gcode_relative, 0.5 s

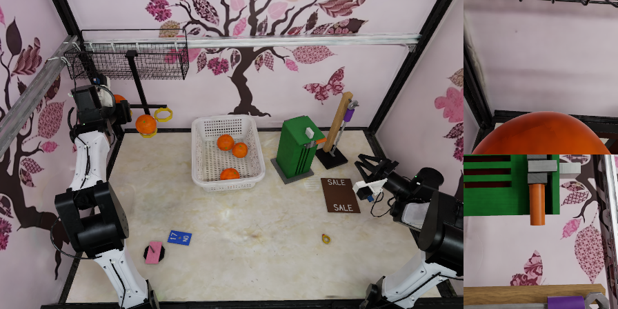R 395 -340 208, 77 63 1, -1 1 100, 34. L 552 444 315, 92 6 -39, 6 -100 1, 71. Camera -139 77 873, 65 -1 -76, -2 -100 -1

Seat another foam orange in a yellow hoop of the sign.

T1 G91 G1 X0.0 Y0.0 Z0.0 A0.0 B0.0 C0.0 S33.8
T2 G91 G1 X6.2 Y0.2 Z-13.1 A-0.1 B-0.1 C-0.3 S67.2
